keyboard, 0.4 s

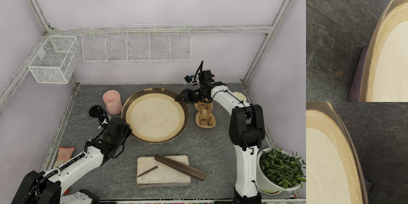R 125 746 620, -76 61 23, 65 67 36, 30. L -145 745 447, 14 62 77, 62 -66 41, 29. Camera 877, -1 78 63, 100 2 0

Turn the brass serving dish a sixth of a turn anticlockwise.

L> f1
